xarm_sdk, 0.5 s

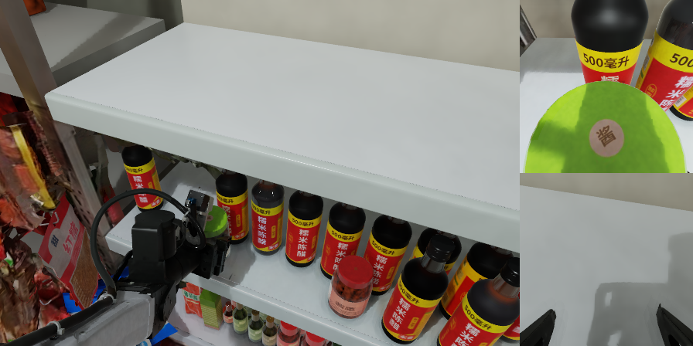R 274 -275 419, 85 -1 -52, 0 -100 1, 92. L 301 208 98, 88 -21 -42, -24 -97 0, 71. Camera -132 39 638, 76 12 -64, 16 -99 0
right.set_servo_cartesian([273.7, -275.1, 419.3, 178.4, -58.5, 1.4])
right.set_gripper_position(850)
left.set_servo_cartesian([301.3, 208.2, 98.2, -179.9, -65.0, -13.7])
left.set_gripper_position(658)

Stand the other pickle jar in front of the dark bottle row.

right.set_servo_cartesian([273.7, -275.2, 419.3, 178.2, -58.6, 1.6])
left.set_servo_cartesian([318.0, 167.4, 102.3, -180.0, -69.2, -14.0])
left.set_gripper_position(275)
